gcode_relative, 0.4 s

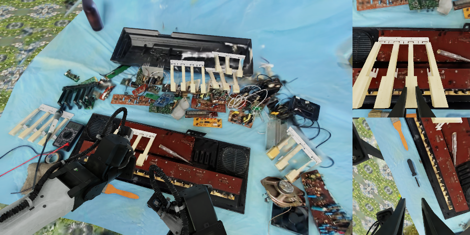R 181 -59 143, 13 34 -93, 93 -36 0, 31. L 319 155 72, 52 1 -86, 3 -100 1, 15. Camera 183 -49 682, 47 13 -87, 26 -97 0

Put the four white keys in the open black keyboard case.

T1 G91 G1 X0.0 Y0.0 Z0.0 A0.0 B0.0 C0.0 S31.8
T2 G91 G1 X-1.2 Y-0.9 Z-0.5 A-0.3 B-0.1 C0.1 S36.1
